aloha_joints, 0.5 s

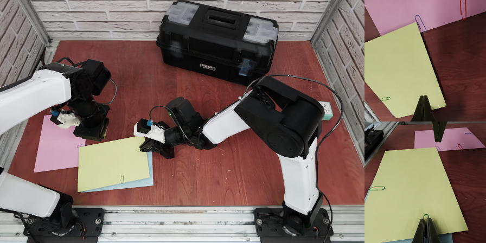R joints 50 118 51 26 -39 -25, 214 110 25, -9 86 -50, 100 8 -4, 7. L joints -17 84 56 -62 0 -100, 226 230 83, -1 -1 -100, 99 -15 -1, 0. Camera -118 -6 707, 53 0 -85, 0 -100 0
[-0.300, 1.468, 0.979, -1.080, 0.000, -1.737, 0.00, 0.869, 2.052, 0.898, 0.448, -0.681, -0.444, 0.07]

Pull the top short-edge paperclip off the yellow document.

[-0.300, 1.468, 0.979, -1.080, 0.000, -1.737, 0.00, 0.870, 2.005, 0.913, 0.420, -0.690, -0.446, 0.00]
